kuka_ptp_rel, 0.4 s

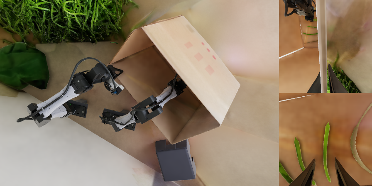R joints -46 141 81 12 -4 2, 405 -564 116, 53 -43 -73, -69 -72 -8, 46. L joints -42 99 78 -34 13 88, 314 -156 341, 28 -53 -80, -64 51 -57, 8. Camera 372 -441 1367, -14 15 -98, 20 -96 -18

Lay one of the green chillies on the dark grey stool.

R: PTP_REL {A1 0.07, A2 1.59, A3 1.42, A4 0.09, A5 0.04, A6 0.04}
R: GRIP(45.7)
L: GRIP(0.0)
